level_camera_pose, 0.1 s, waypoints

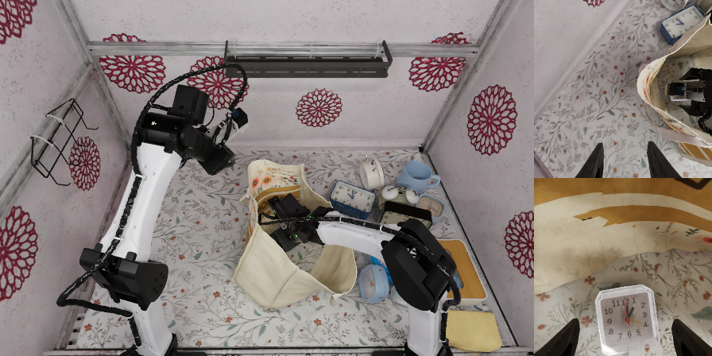R 67 844 477, -17 89 42, 82 -11 56, 84. L -100 557 529, 35 80 49, 64 18 -75, 41. Camera 891, 0 77 64, 100 0 0
R517711369483589542582489556084 L475639382535580549564518425041

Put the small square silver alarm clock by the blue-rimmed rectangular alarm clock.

R516718372485590541582488556084 L475639382535580550564519425041
